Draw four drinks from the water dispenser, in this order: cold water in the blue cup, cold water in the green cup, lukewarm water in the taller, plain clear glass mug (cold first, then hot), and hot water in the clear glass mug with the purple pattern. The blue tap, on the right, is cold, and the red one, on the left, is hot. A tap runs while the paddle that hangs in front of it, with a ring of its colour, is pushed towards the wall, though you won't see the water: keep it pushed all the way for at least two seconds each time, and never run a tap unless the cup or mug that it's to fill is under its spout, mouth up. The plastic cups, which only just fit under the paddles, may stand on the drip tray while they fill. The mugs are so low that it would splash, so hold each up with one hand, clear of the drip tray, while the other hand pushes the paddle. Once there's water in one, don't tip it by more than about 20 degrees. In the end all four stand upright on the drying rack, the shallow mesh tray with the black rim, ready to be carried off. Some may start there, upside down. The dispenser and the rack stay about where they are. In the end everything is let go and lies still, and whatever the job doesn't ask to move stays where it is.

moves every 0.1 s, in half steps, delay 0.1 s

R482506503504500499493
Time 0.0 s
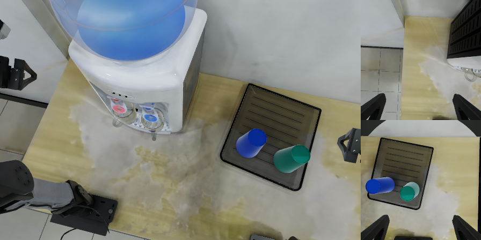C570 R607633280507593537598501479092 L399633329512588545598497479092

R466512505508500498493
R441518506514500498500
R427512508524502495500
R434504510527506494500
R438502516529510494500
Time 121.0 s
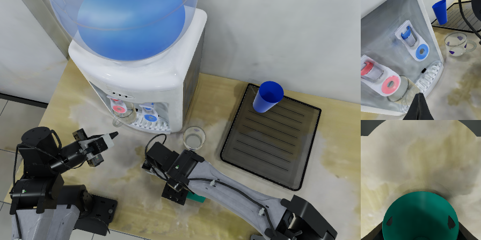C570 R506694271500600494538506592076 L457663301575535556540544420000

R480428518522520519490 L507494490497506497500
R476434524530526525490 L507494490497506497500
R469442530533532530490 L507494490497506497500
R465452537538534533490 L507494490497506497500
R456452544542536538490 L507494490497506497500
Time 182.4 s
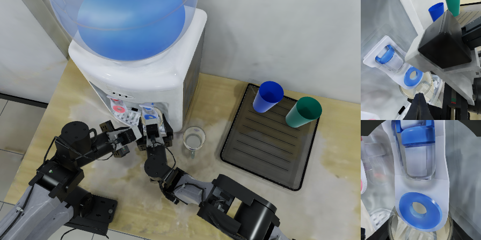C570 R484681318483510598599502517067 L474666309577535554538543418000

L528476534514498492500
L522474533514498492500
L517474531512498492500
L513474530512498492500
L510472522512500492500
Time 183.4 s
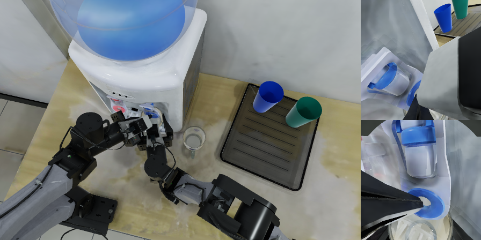C570 R484681318483510598599502517067 L480668317577531556539546420000

L504472522511500495500
L502470522511498495500
R498496501 L498468523512496497500
R498496501 L498468523512494497500
R498496501 L498468523512494497500
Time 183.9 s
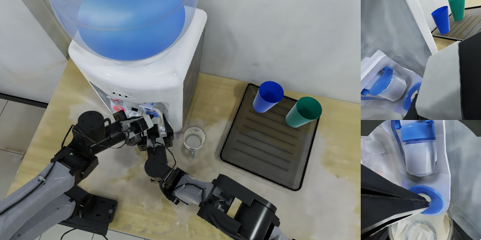C570 R485682318483510598599501517067 L481668316579531553537545419000

R498496501 L496468524512494497500
R498496501 L496468524512494497500
R498496501 L498468523512494497500
R498496501 L498468523512494497500
R498496501 L496468524512494497500
R498496501 L496468524512494497500
R498496501 L496468524512494497500
R498496501 L496468524512494497500
R498496501 L496468524512494497500
L496468524512494497500
R498496501 L496468524512494497500
L496470524512492497500
L496470524512492497500
L496470524512492497500
R498496501 L496470524512492497500
L496470524512492497500
L496470524512492497500
L496470524512492497500
L496470524512492497500
L496470524512492497500
L496470524512492497500
L496470524512492497500
L496470524512492497500
L496470524512492497500
L496470524512492497500
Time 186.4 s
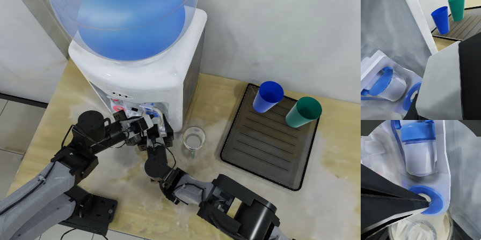C570 R485682318483510598599501517067 L481668316579531553537545419000

L496470524512492497500
L496470524512492497500
L496470524512492497500
L496470524512492497500
L496470524512492497500
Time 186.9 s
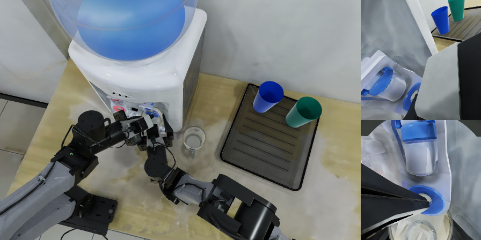C570 R484682318483510598599501517067 L481668316579531553537545419000

L496470524512492497500
L496470524512492497500
L496470524512492497500
L496470524512492497500
L496470524512492497500
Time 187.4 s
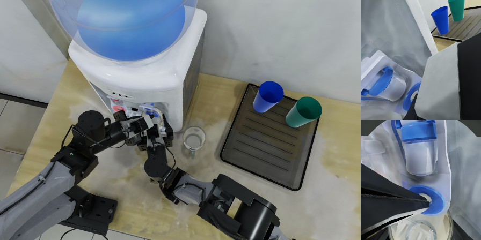C570 R484682318483510598599501517067 L481668316579531553537545419000

L496470524512492497500
L496470524512492497500
L496470524512492497500
L496470524512492497500
L496470524512492497500
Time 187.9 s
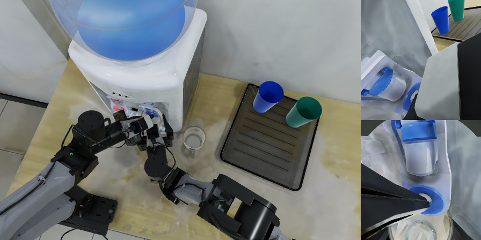C570 R484682318483510598599501517067 L481668316579531553537545419000

L496470524512492497500
L496470524512492497500
L496470524512492497500
L490470507510492497500
L483470490506492500500
L465472466504494501500
R505510496 L453490443495496505500
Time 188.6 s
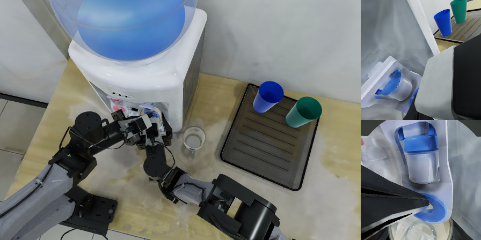C570 R483678319483507598598505517067 L479663315579526556540548422000

R509522495496500493490 L438512434490496509500
R509528495495500491490 L428538431481498514500
R509526495495500491490 L426558430475500515500
R509526493495500491490 L442540448478506519500
R509528493493500490490 L458510470485510519500
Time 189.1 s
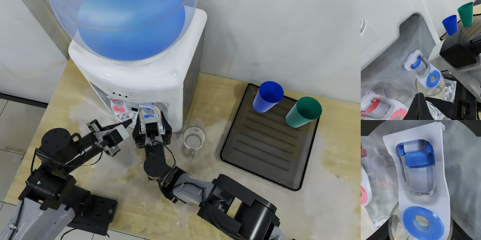C570 R483678319483506598598506517067 L464657307573524564547551428000

R509528495493500490490 L471480485493512519500
R508532491488500489490 L478450496502512516500
R509532487484500488490 L482444501506512515500
R508534485482500487490 L487450504506512513500
R511536480473500485490 L485450504508512512500
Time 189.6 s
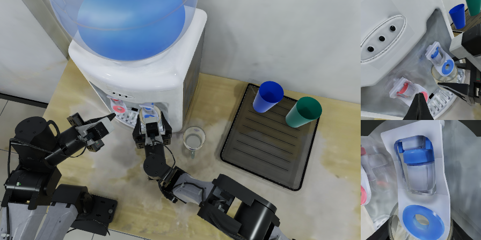C570 R483679319483509598598506517067 L457646311568529567544557430000

R513530473467500485490 L483448505508510514500
R509524460465500485490 L485448504508510512500
R506528448463498486490 L490454501507510510500
R506538440468498484490 L495472495504510507500
R509548437472500481490 L500484492502510506500
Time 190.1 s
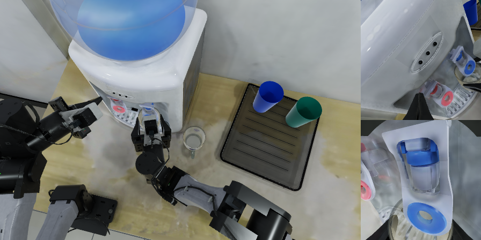C570 R482678315482521596598508517067 L452635316565529570541565436000

R515548435480502481490 L504494486499510502500
R523542433484504482490 L508500485496510501500
R525532428494506485490 L508504483496510499500
R526518424501508487490 L508504483496510499500
R500506442499512490490 L508502485496510499500
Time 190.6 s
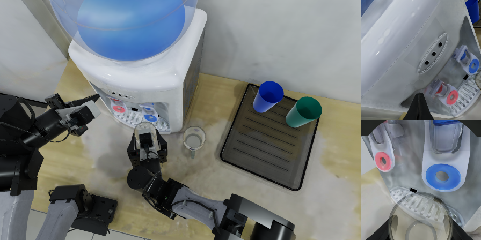C570 R479684302479530593598505521067 L451634316565529571539567437000

R473492464498516492490 L510502485494508500500
R450484485493520491490 L510502485496508499500
R443500495488520487490 L510502483496508499500
R463540494483518476490 L506504486496508499500
R480574489481516464490 L508504485496508499500
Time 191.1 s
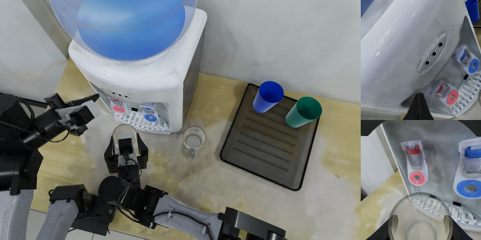C570 R463671299479527594597518517067 L451634316565529570539567437000

R493582490483516461490 L510504483496508499500
R495572491485514463490 L510504483496508499500
R506560498491512467490 L510504483496508499500
R516554506496512470490 L508504483496508499500
R522554510498510471490 L508504483496508499500
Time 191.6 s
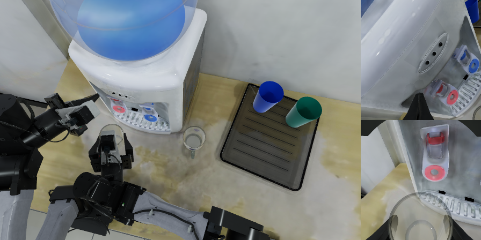C570 R456675300483534593598514513067 L451634316565530570538567436000

R522554512498510471490 L508502485496508499500
R523550514499510473490 L507500488498506499500
R521544515499510473490 L507498488498506499500
R524542518501510473490 L507498490498506499500
R527544521501510473490 L507498490498506499500
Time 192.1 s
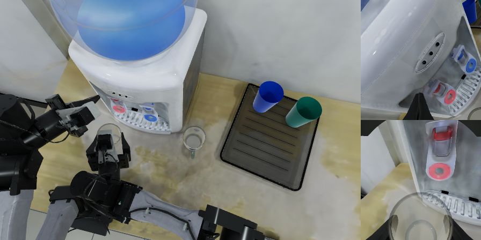C570 R454676301483533593598515513067 L451634316566530569538566435000

R530546517500508471490 L507498490498506499500
R529544513499508473490 L507498490498506499500
R525540507499508475490 L507498490498506499500
R524540506500508477490 L506500490498506499500
R524540506500508477490 L506500490
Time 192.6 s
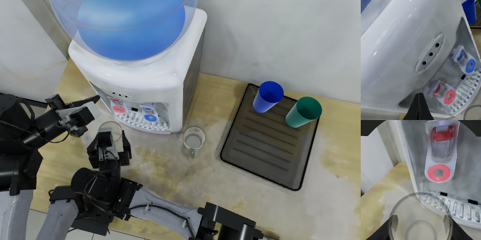C570 R455677302484533593598512513067 L451634315566530569538566435000

R524540506500508477490 L504502493
R524540506500508477490 L503502495
R524540506498508478490 L501500496
R524540506498508480490 L501500496
R524540506498508480490 L501500496
R524540506498508480490
R524540506498508480490
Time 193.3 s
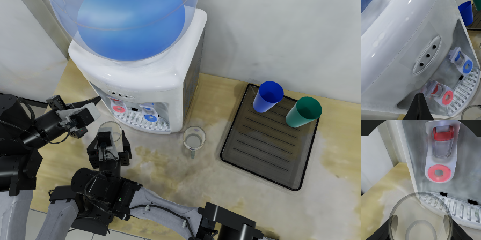C570 R455677302484533593599511513067 L452634315567530567537565434000

R524540506498508480490
R524536504498508480490
R522528504499506482490
R517518501500504485490
R513508501501504489490
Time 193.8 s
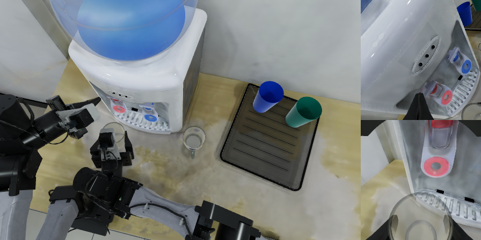C570 R456680303488534593599506511067 L452634314568530567537565433000

R510510499499504490490
R510510499500502492490
R510510497500502492490
R508508498500502492490
R508508498500502492490
R508508498500502492490
R508508498500502492490
R508508498500502492490
R508508498498502494490
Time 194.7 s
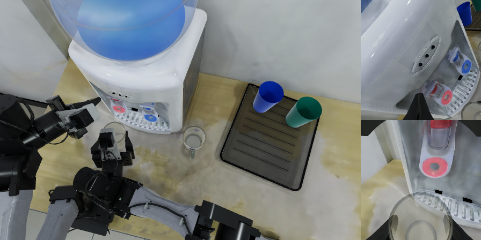C570 R457680303489534593599505510067 L452634314568530567537565433000

R506508498
R504506499
R502504499
hold
hold
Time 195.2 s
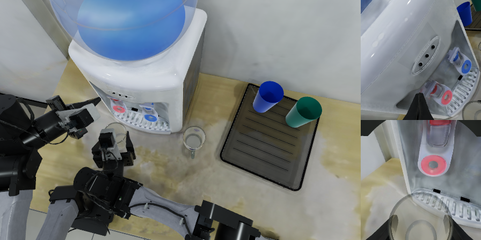C570 R458681303490535593600503509067 L452634314568530567537565433000

hold
hold
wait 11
R501500512 L496520499499504496500
R502500522 L491538498498508492500
R503500532 L488568495495516489500
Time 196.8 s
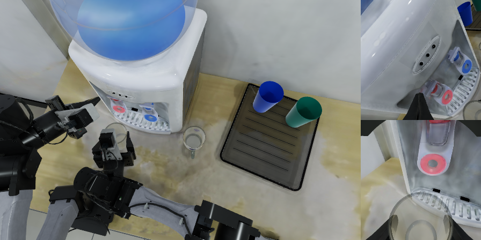C570 R458682304491535593600502509067 L450635315567530568538565434000

R502500537 L491592490494524485500
R499498532 L495588489493526483500
R494496529500494500490 L497588488495530481500
R487496529500490500490 L498584486498532480500
R484494523499490502490 L502566485499526484500
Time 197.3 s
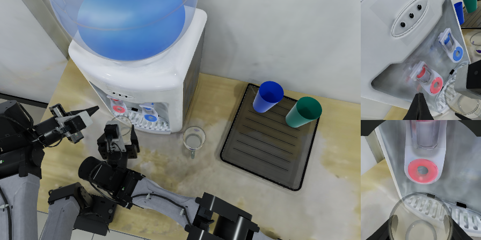C570 R461683310495535593600501505067 L446649314575528561538557427000

R484488525501490504490 L505560482502524485500
R487482529503490503490 L507556479500524485500
R485484521503490503490 L507548479498518486500
R486480525505490505490 L510544476494516485500
R487476527508490506490 L511534474494512485500
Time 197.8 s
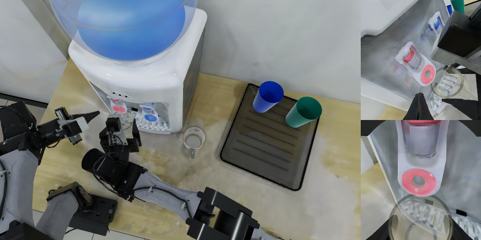C570 R462682315495535594600500505067 L444660315582523552532557424000

R483482530514490506490 L512526476492510486500
R484488532519490507490 L512522478490508486500
R484496525516490506490 L515512479492506488500
R487498520516490504490 L513508482490504488500
R488498516513490502490 L512508482490504486500
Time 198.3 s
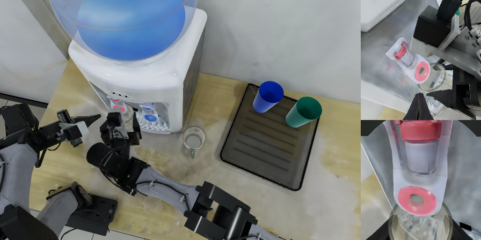C570 R462681320494528596600501505067 L444662315584522550530558424000

R490498515516490504490 L512508482490502486500
R491500513511492503490 L512508484488502487500
R495504512511492501490 L512508484488502487500
R499502511511492501490 L512508484488502487500
R498498507509492502490 L512508484488502487500
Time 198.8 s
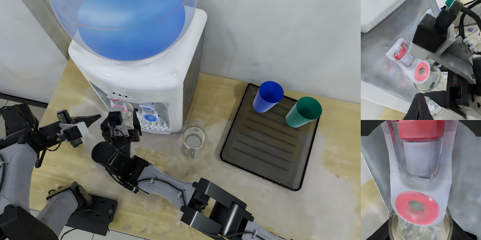C570 R462681323494521598600502506067 L444662314584522550529558424000

R497500505507492502490 L512508484488502487500
R494500502504490501490 L512508484488502487500
R494502500502490501490 L512508484488502487500
R493504498502490499490 L510510485488502487500
R493504498502490499490 L509510487489502491500
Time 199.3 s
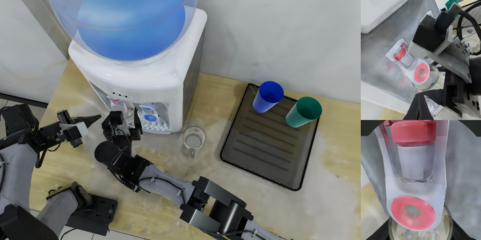C570 R462681324494520598600502505067 L444662314585521549530557424000

R491502498502490499490 L507508490491502492500
R492502500502490501490 L504506493493500496500
R491502498502490501490 L505508495495500495500
R492502500502490501490 L505508495495500495500
R491502498502490501490 L503506495
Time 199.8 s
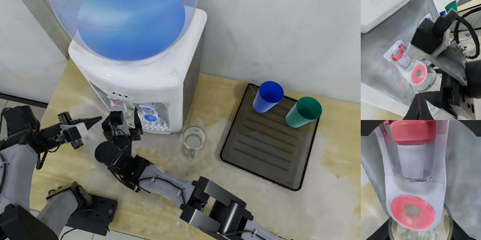C570 R462681324494519598600502505067 L445663313585520548532553422000

R491502498502490499490
R492502500502490499490
R491504498502490499490
R491504498502490499490
R491502498502490501490
R491502498502490501490
R491502498502490501490
R491504498502490499490
R491504498502490499490
R492502500502492499490
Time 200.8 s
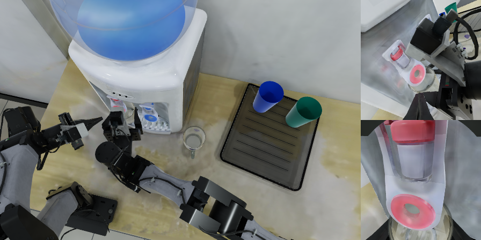C570 R463681324494519598600501506067 L445663313585519548532553421000

R492500500501492502490
R492502500501492502490
R492500500501492502490
R492500500501492502490
R492500500501492502490
R492500500501492502490
R492500500501492502490
R492500500501492502490
R494498500501494502490
R496496499
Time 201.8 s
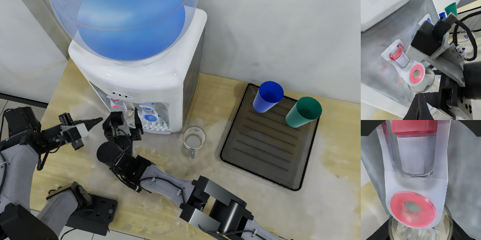C570 R462682324492519598600502508067 L445663312586519548532552421000

R496494499
R498494499
R498494499
R498494499
R498494499
R498494499
R498494499
R498494499
R498494499
R499496498
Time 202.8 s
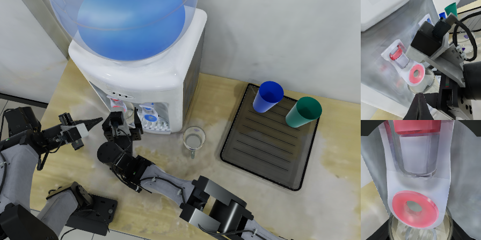C570 R462682324491519598600502509067 L445663312586519548532552421000

R500496500
R499496498
R500496500
R500496500
R500496500 L510500507494500500500
R499496498 L519500515489500499500
R499496498 L526498526487500499500
R499496498 L527496536487498504500
R499496498 L523496543485494504500
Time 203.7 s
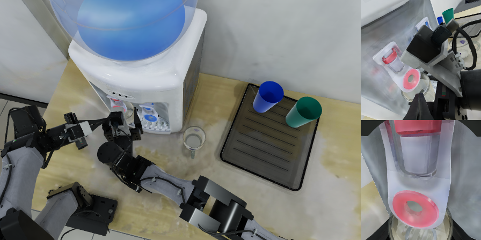C570 R462682324491519598600502509067 L450664313588520543531543416000

R499496498 L522494548485492506500
R500496500 L516494549489490505500
R500494500 L512496549491488507500
R500494500 L505496553498488507500
R498494501 L502496551504488507500
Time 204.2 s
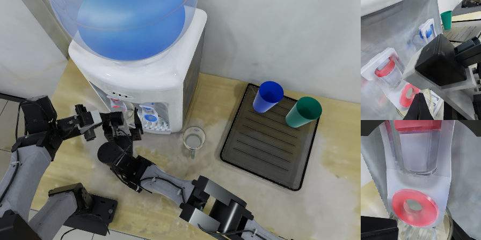C570 R462682324491519598600501509067 L456665317589523539531533411000

R498494501 L498492544509490508500
R498492501 L497488542510490507500
R498492501 L497488540513490509500
R498492501 L499488542513492509500
R498492501 L500488544513492509500
